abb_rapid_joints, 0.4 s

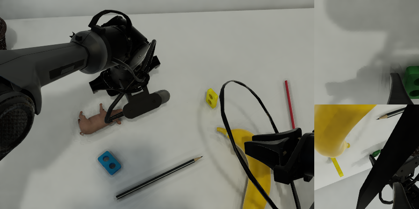R joints -2 70 -13 94 50 74, 214 -137 118, 44 72 -53, -60 68 42, 21. L joints -36 124 -84 18 45 110, 412 96 15, 31 15 -94, -44 90 0, 39. Camera -2 5 587, 54 3 -84, 0 -100 -4
T_ROB_R: MoveAbsJ [-1.9,70.4,-12.8,94.0,50.1,74.1], vmax, fine, tool0;
T_ROB_R: g_MoveTo 21.3;
T_ROB_L: MoveAbsJ [-36.3,124.3,-84.2,18.0,45.1,110.4], vmax, fine, tool0;
T_ROB_L: g_MoveTo 39.1;

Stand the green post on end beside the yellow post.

T_ROB_R: g_MoveTo 22.1;
T_ROB_L: MoveAbsJ [-36.1,124.5,-84.6,17.5,45.4,111.0], vmax, fine, tool0;
T_ROB_L: g_MoveTo 0.0;
